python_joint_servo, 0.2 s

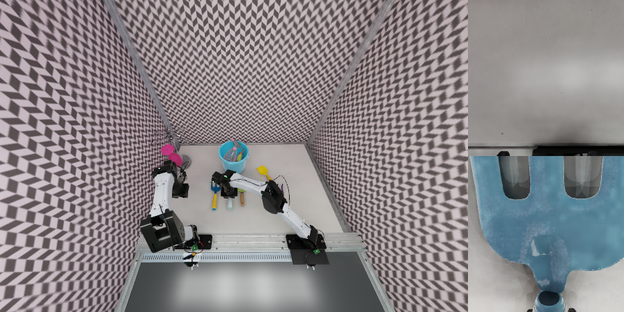R joints 59 144 129 -75 1 59, 251 110 22, -1 -1 -100, 0 -100 1, 22. L joints 19 76 68 -82 0 19, 200 373 156, -2 0 -100, -1 -100 0, 50. Camera -113 67 888, 64 1 -77, 0 -100 -2
right.servo_j([1.026, 2.518, 2.255, -1.310, 0.014, 1.033])
right.gripper.move(0.022)
left.servo_j([0.335, 1.334, 1.190, -1.425, -0.001, 0.335])
left.gripper.move(0.050)

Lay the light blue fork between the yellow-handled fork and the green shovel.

right.servo_j([1.031, 2.527, 2.291, -1.306, 0.034, 1.037])
right.gripper.move(0.000)
